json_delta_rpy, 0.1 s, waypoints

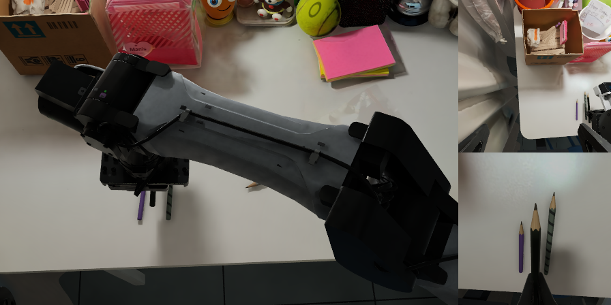R 206 141 55, 0 10 -99, 1 -99 -10, 6. L 273 352 308, 47 -2 -88, -2 -100 1, 95. Camera 0 -5 709, 35 6 -93, 2 -100 -6

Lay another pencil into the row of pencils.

{"right": {"position": {"x": -6.1, "y": 5.4, "z": -25.1}, "rotation": {"roll": -1.2, "pitch": 0.7, "yaw": -0.5}, "grip": 0.00}}
